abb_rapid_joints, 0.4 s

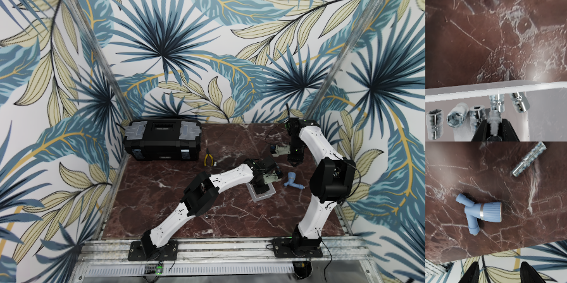R joints -1 112 100 -82 15 -70, 355 -357 142, -9 -25 -96, 94 -35 0, 38. L joints -60 142 123 -49 11 17, 258 -200 44, 0 -41 -91, -98 -18 7, 14. Camera -91 64 896, 61 -2 -79, -2 -100 1
T_ROB_R: MoveAbsJ [-1.4,111.7,100.3,-81.8,14.5,-70.5], vmax, fine, tool0;
T_ROB_R: g_MoveTo 37.8;
T_ROB_L: MoveAbsJ [-59.6,141.7,122.7,-49.3,10.7,16.6], vmax, fine, tool0;
T_ROB_L: g_MoveTo 14.4;

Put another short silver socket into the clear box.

T_ROB_R: g_MoveTo 38.2;
T_ROB_L: MoveAbsJ [-60.2,140.4,121.7,-49.2,10.5,15.5], vmax, fine, tool0;
T_ROB_L: g_MoveTo 24.5;
